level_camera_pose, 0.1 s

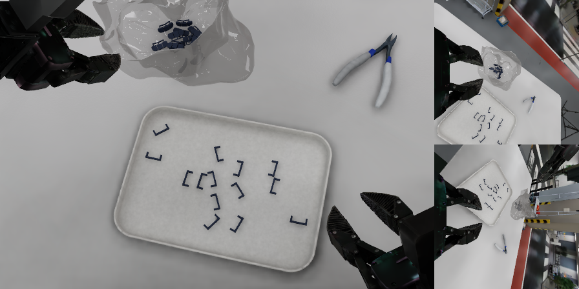R 122 737 207, -34 57 75, 91 0 41, 37. L -198 661 416, 37 79 49, 53 25 -81, 36. Camera 852, -7 92 37, 100 7 0
R530684302466557575591500541037 L450665354537579549553525419036

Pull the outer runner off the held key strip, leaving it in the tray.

done
